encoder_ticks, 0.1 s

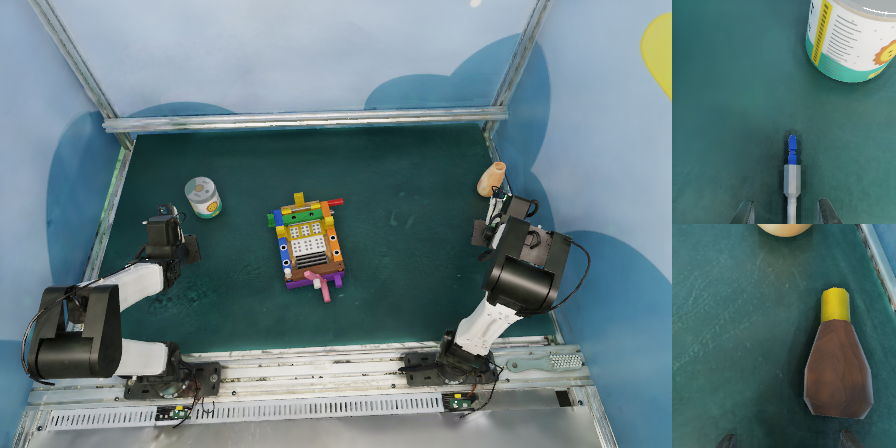R joints -28 95 40 2 -5 -13, 338 -470 31, 56 -20 -80, -26 -96 6, 51. L joints -1 78 25 7 -9 -9, 326 325 57, 69 15 -71, 20 -98 -1, 32. Camera -196 -40 946, 54 -3 -84, -5 -100 0
1729,3130,2500,2070,1986,1905,51,2033,2931,2330,2126,1944,1949,32

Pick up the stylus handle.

1677,3109,2426,2280,1951,1969,52,2039,2928,2318,2139,1968,1957,30
